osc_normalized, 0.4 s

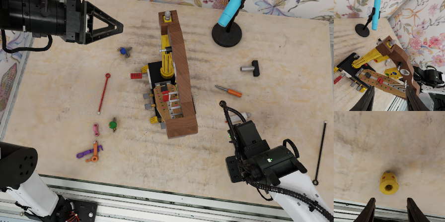R 198 -207 72, 2 -7 -100, 33 -94 7, 45. L 407 139 387, 28 -82 -50, -49 -57 66, 44. Camera 159 1 764, 25 4 -97, 13 -99 -1

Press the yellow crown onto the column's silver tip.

[-0.004, -0.003, -0.046, 0.059, 0.031, 0.038, -0.22, 0.000, 0.000, 0.000, 0.000, 0.000, 0.000, 0.04]
